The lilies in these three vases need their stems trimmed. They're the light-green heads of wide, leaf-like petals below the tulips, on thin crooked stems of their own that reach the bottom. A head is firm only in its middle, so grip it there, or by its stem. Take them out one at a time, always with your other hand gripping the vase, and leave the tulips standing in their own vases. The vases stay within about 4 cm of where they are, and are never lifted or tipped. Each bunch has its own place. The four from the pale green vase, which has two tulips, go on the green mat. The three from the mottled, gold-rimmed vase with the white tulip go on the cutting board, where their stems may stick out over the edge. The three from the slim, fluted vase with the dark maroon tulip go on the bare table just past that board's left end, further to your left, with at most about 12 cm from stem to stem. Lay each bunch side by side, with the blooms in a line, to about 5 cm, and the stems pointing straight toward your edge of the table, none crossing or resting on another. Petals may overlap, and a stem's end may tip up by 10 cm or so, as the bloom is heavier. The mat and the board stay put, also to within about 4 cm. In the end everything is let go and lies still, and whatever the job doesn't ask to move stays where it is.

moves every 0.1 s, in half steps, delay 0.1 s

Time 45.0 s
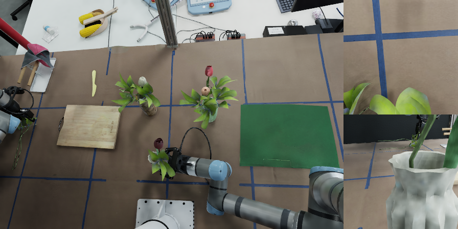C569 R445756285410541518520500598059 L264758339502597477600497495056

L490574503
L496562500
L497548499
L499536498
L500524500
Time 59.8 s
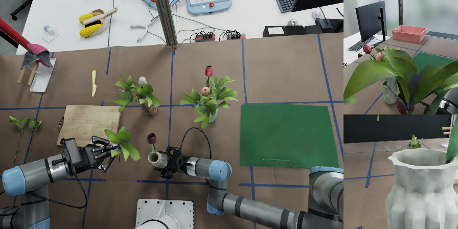C569 R445757285411541518520500598088 L428681289574554540548499412003

R528486493 L299598563455460530498
R537480493 L299598563455462530498
R550476490 L297598564455462530498
R558472488 L297602564456462532498
R567468488 L296602562456462532498
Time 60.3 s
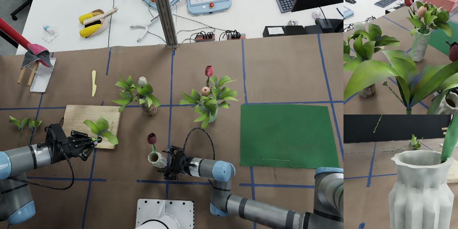C569 R451755283411541518520500598088 L399696298556574538565489425003

R575464486 L295600560458460531498
R579460490 L293600557457460529498
R581456493500504500500 L294598554458460528498
R573446512496514497500 L293598552458462528498
R565438530494522497500 L292596551460462527498
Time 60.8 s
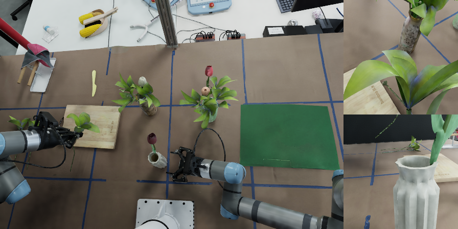C569 R462750282411541519521500598088 L368711307536588529581486442003

R548426560488536495500 L291594549460462527498
R533418583483546494500 L292594546462462526498
R513416612480556493500 L291592544462462526498
R498420634477564492500 L292592542462462526498
R485440653478564494500 L292590539464462525498
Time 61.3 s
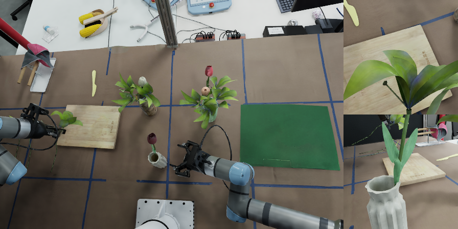C569 R467739293418547534542507591088 L337725315518597516592489462003

R476458665479562496500 L291588537464462525498
R469490673482554501500 L292588534465462524498
R465516678485548502500 L291586533465462524498
R461544667490540503500 L302588531466464521498
R457560653497536504500 L312590528468466520498
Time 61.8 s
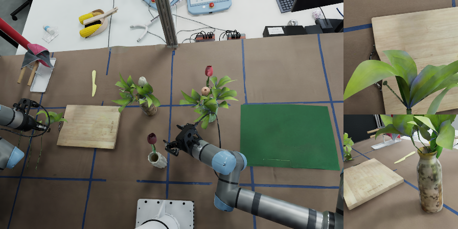C569 R463737318432552551566514574088 L306739321504600500598496482003

R449560618505534502500 L339596524473472517498
R445556586512532498500 L362600520477476515498
R440544552519530494500 L398602514484482512498
R436538525522528490500 L425604510487486510498
R436532509524524489500 L453598506491492505498
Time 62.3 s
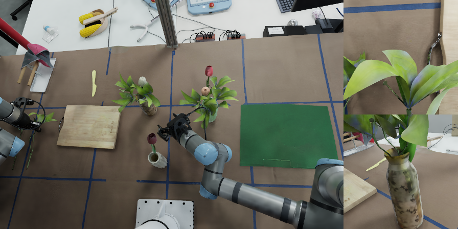C569 R456745332441550563577511563088 L286752324497599488600502495003

R438530500523520487500 L474594503495496503498
R446530505517514490500 L487578501
R453532515512510493500 L495566498
R461530524507506496500 L497550499
R468528529 L499540498
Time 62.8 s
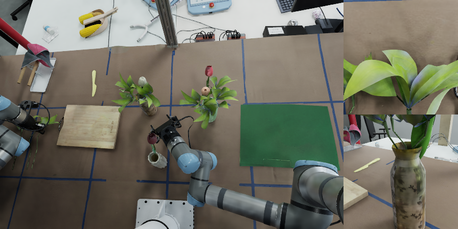C569 R447751334451546574583500555088 L282765324496599485600504497003

R477520524 L499526498
R485512518 L499516498
R492504511 L500510500
R497500506 L500506500
R497498504
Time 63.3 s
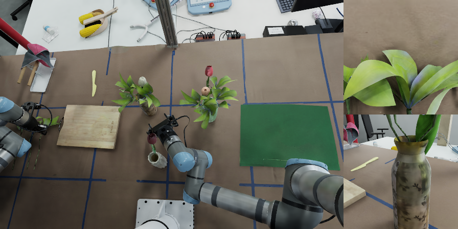C569 R444754336451546574584500555088 L282768324496599485600504497003

R499496503
hold
hold
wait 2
L500498500500500500518
L500498500500500500518
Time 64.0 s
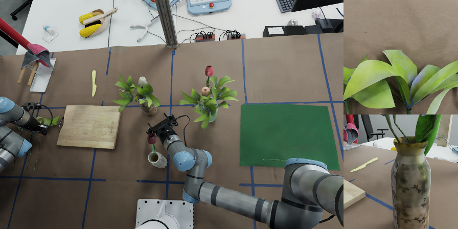C569 R444753337451546575584500555088 L282769324496599485600504497003

L500498500500500500518
L500498500500500500518
R502504499 L500498500500500500508
hold
hold
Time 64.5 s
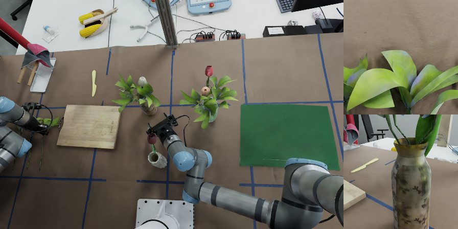C569 R444753337451545574584500555088 L282769324496599485600504497021

hold
hold
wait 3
L500494500
L500484500
L502466499
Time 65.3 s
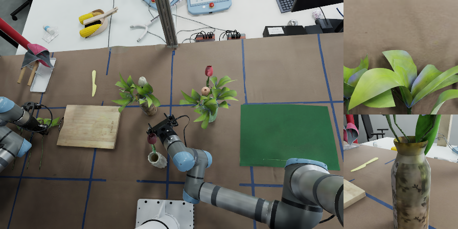C569 R444754336451546574584500555088 L282768324495599485600504497021

L503452501
L510432501503502498500
L515418503504504495500
L537406509510508490500
L555400513516514484500
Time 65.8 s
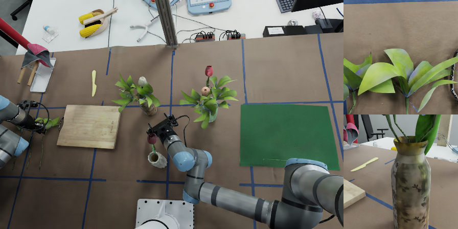C569 R444754336451546574584500555088 L283759325497599486600503496021

L587402520525520475500
L610406525533528465500
L639416534542536456500
L660422539548542450500
L673426543552546446500
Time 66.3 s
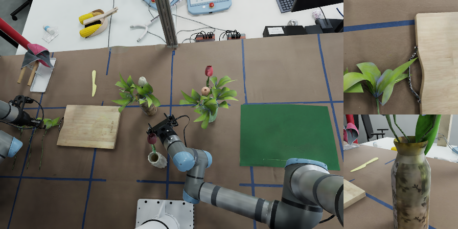C569 R444754336451546574584500555088 L298746329512599502598488482021

L684430541554548442500
L687432542554548442500
L691432542555550439500
L691432542555550439500
L690432540555550439500
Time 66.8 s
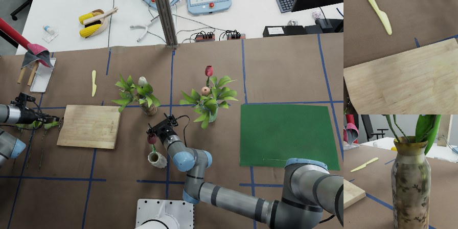C569 R444754336451546574584500555088 L325735336544587522583470453021

L690432540555550439500
L689432538555550439500
L689432538555550439500
L689432538555550439500
L687434539555548439500
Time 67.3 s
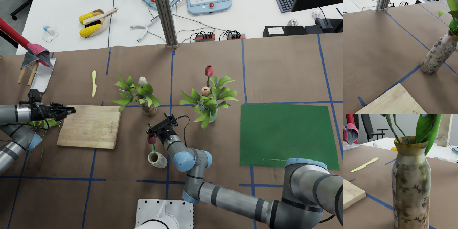C569 R444753336451546574584500555088 L354725343574561528557466425021

L686434537555548439500
L678442535551544444500
L672452532547540448500
L654466528538534458500
L637478524530528464500
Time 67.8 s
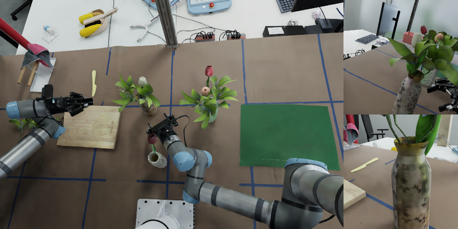C569 R444753336451546574584500555088 L378718348592532522531475408021

L611492518521520477500
L592502512514512483500
L564506508508508491500
L541506504504504495500
L523504501
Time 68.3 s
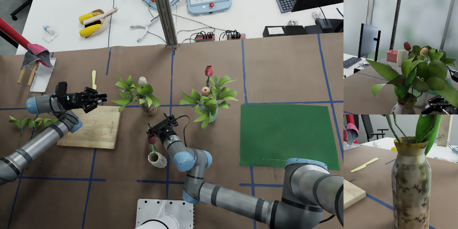C569 R444753336451546574584500555088 L394716351597518516519483403021

L513502499
L509500500
L506500499
L504500500
hold
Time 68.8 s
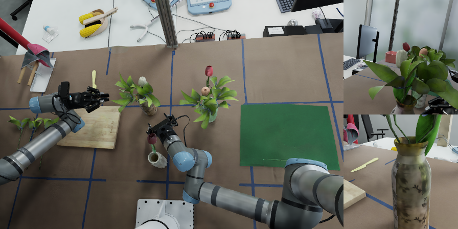C569 R444753336451546574584500555088 L395716351597518515518483403021

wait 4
R494502510500496500500 L504500500
R486506520 L509500500499498503500
R477510533500492500500 L514498501500496504500
R471512542500490500500 L520496503499494507500
R463516553500488500500 L523498503500492509500
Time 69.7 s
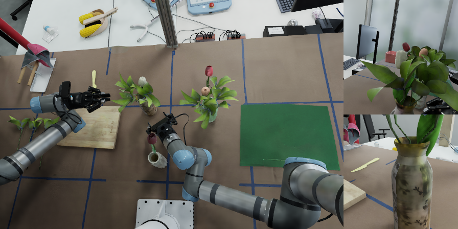C569 R442754339450546573582500557088 L397716351597518516519484403021

R457518559500488500500 L527496503499492510500
R455522562500488500500 L529496502499492510500
R453524563500490500500 L529496502499492510500
R455524560500494500500 L524498502499494510500
R458524556 L522498502499494507500
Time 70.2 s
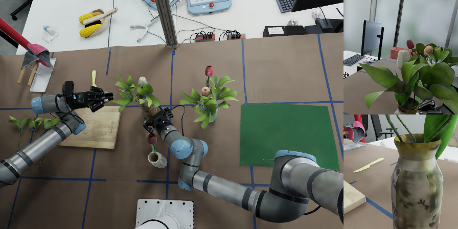C569 R436757348446546570579500561088 L401715352595523520524484404021

R463522548 L514500501498496505500
R465520545 L510500501
R470518537 L504500500
R475516533
R480512525
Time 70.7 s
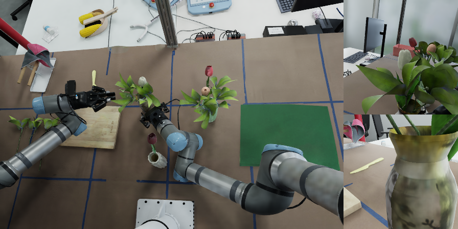C569 R430760355445546570579500562088 L403715352594525521525484405021

R484510520
R489506513500498500460
R493504508500498500460
R496502505500498500460
R497502502
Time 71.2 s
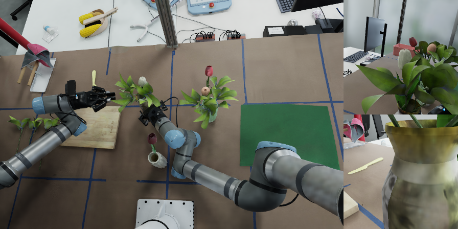C569 R429762357445546570578500562082 L403715352594526521526484405021

R498500501500500500460
R498500501500500500460
R500500500500500500460
R500500500500500500460
hold
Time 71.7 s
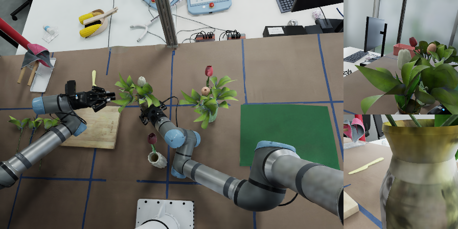C569 R428762357445546570578500562070 L403715352594526521526484405021

hold
hold
hold
R500502500
R500504500
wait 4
R502504499
R502504499
R502504499
R502504499
R502504499
R502504499
R502504499
R502504499
R502504499
R502504499 L512504505
R502504499 L525506507
L541512511
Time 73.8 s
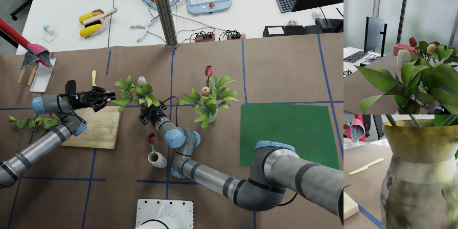C569 R428762357444545570578500562070 L404715352594526521526484405021

L552516514
L564520517
L574522518
L577522519
L579522518
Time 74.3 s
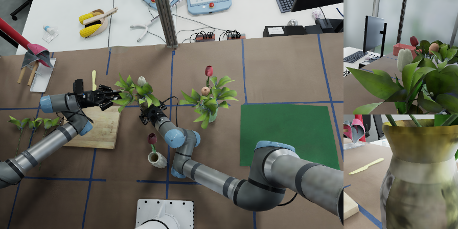C569 R428762357444545570578500562070 L413718354594526521526484405021

L573522516
L568520515
L558518513
L548514512
L537512509
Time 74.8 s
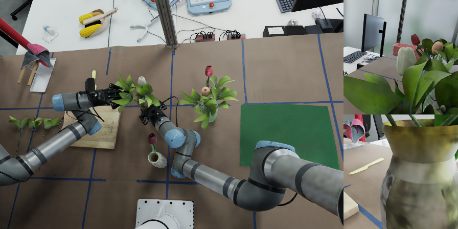C569 R428762357444545570578500562070 L423721357594526521526484405021

L530510508
L521506504498498501480
L513504502498498501480
L507502501500500500480
L504500500
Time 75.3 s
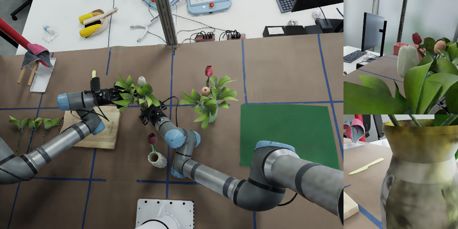C569 R428762357444545570578500562070 L426722358594526521526484405009

L503500501500500500491
hold
hold
hold
hold
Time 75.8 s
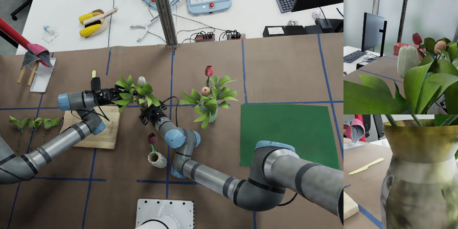C569 R428762357444545570578500562070 L427722358594526521526484405004

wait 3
L500492500
L498484501
L497470502
L494458506
L490436510
L490420515
L488402516
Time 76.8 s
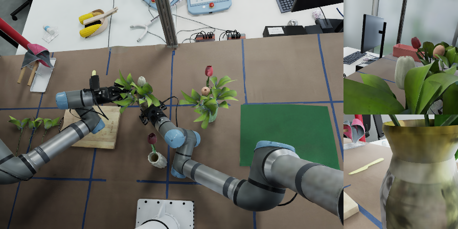C569 R428762357444545570578500562070 L427716358594526521526484405004

L487388519
L488376520
L487366521
L485360522
L485356522
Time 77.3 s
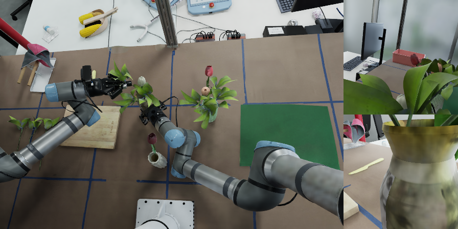C569 R428762357444545570578500562070 L426698360594526521526484405004

L485354522
L487356521
L487366519
L490374515
L492390511
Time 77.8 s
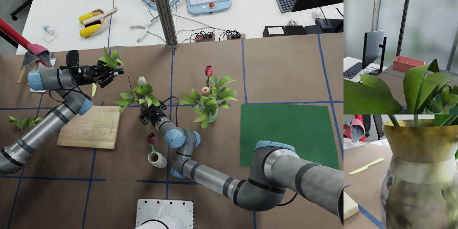C569 R428762357444545570578500562070 L425677363594526521526483405004

L494404510
L495432507
L497454506
L496474505
L497484504
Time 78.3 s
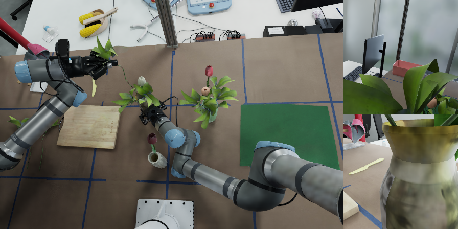C569 R428762357444545570578500562070 L424667364594526521526483405004

L497490504
L497494504
L497498504
hold
hold
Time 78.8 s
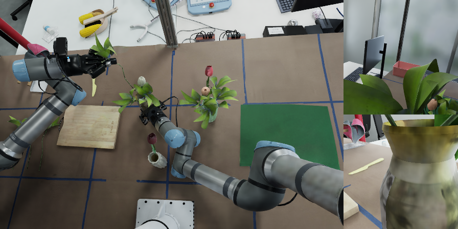C569 R428762357444545570578500562070 L424665364594526521526484405004

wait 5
L497496504499498503497
L495492507498496505497
L485506522496488514497
L473520534496480521497
L457550550493470532497
L443574562490462540497
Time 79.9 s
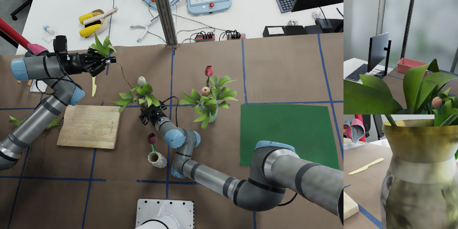C569 R428762357444545570578500562070 L422667367591532526532484407004

L425602563485454550497
L411624562479450556497
L396636543473448561497
L385642524466448563497
L374638497462448563497
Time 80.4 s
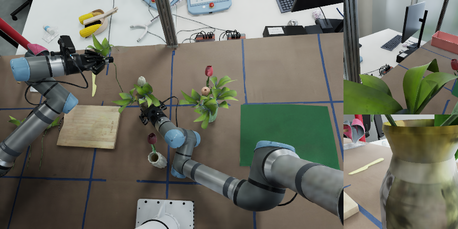C569 R428762357444545570578500562070 L410683376570557542558488419004

L365634477457448563497
L359628458452448561497
L354622444449448561497
L348618434447448560497
L346614426447448560497
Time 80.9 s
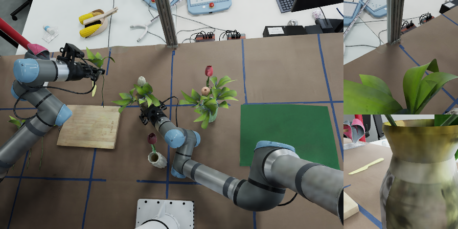C569 R428762357444545570578500562070 L390702373535585540580494441004

L342610419446448558497
L342606415446448558497
L340604411445448556497
L341602408445448556497
L342600407445450556497
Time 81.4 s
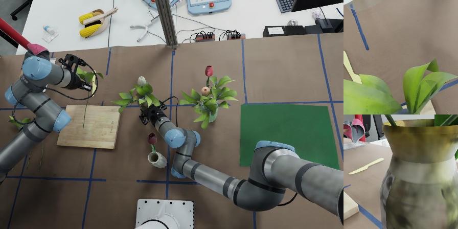C569 R428762357444545570578500562070 L366719361499598518593507465004

L342598407443448557497
L342598407445448556497
L344596406444448555497
L354596412448452550497
L367598419453456547497
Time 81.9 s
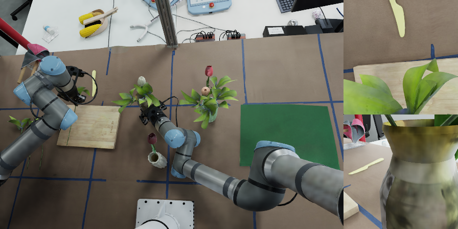C569 R428762357444545570578500562070 L343734348470594485595528485004

L388600432460464539497
L408604442466470533497
L433602458474478524497
L456602470482484517497
L473594481490490510497
